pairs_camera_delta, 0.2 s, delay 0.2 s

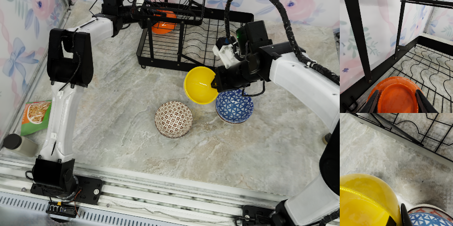R 139 -88 704, -42 13 90, 88 -17 44, 6. L -38 -382 863, 90 -25 35, 40 77 -49, 49. Camera 718, 0 -42 -91

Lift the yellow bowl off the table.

R: position x=-33 y=-22 z=-33 rotation rx=+23.3 ry=-10.7 rz=+3.9 grip=-6 | L: position x=+1 y=+1 z=+0 rotation rx=-0.3 ry=-1.6 rz=-0.3 grip=+15
